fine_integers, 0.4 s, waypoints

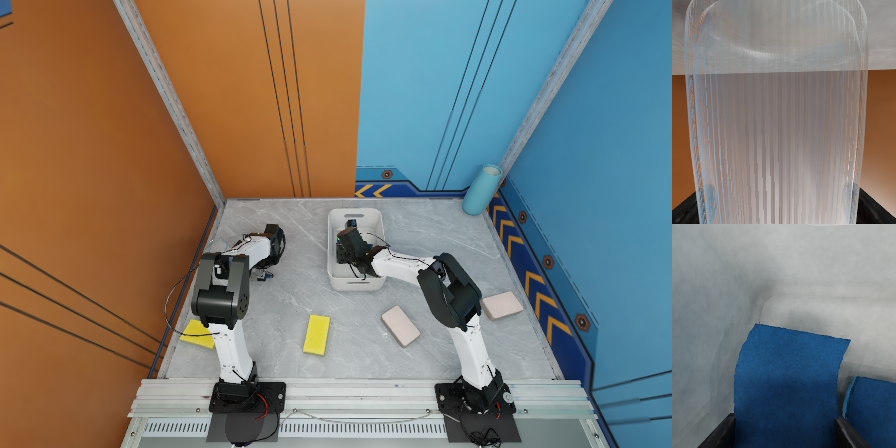R 457 31 46, 69 22 -69, 17 -97 -14, 54. L 360 429 100, 9 91 -41, -100 9 -1, 80. Camera -113 56 881, 64 1 -77, 1 -100 -1
45743,3123,4552,-27151,-1538,-11191,5427,35962,42875,10036,-14278,15616,9221,7987

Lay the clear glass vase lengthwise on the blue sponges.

44946,2718,2952,-27439,-1596,-10891,6702,35962,42875,11536,-14300,15642,9314,6330
